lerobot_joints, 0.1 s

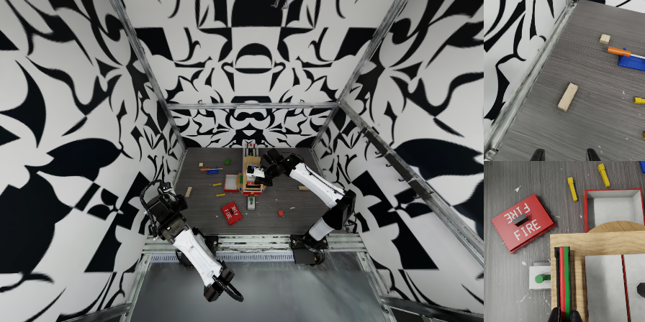R joints 39 95 94 -64 -26 -44, 261 -9 240, 2 57 -82, 100 -4 0, 5. L joints 48 29 48 -55 21 16, 172 399 251, 77 28 -58, 35 -94 0, 27. Camera -116 79 904, 62 -1 -78, -1 -100 1
{"right_j1.pos": 38.7, "right_j2.pos": 95.4, "right_j3.pos": 93.7, "right_j4.pos": -64.2, "right_j5.pos": -25.7, "right_j6.pos": -43.8, "right_grip.pos": 6, "left_j1.pos": 47.6, "left_j2.pos": 29.0, "left_j3.pos": 47.5, "left_j4.pos": -55.3, "left_j5.pos": 20.8, "left_j6.pos": 16.1, "left_grip.pos": 30}

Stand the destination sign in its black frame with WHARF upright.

{"right_j1.pos": 38.7, "right_j2.pos": 95.3, "right_j3.pos": 94.1, "right_j4.pos": -63.8, "right_j5.pos": -25.7, "right_j6.pos": -44.3, "right_grip.pos": 0, "left_j1.pos": 47.8, "left_j2.pos": 28.9, "left_j3.pos": 47.5, "left_j4.pos": -55.0, "left_j5.pos": 21.9, "left_j6.pos": 15.3, "left_grip.pos": 33}
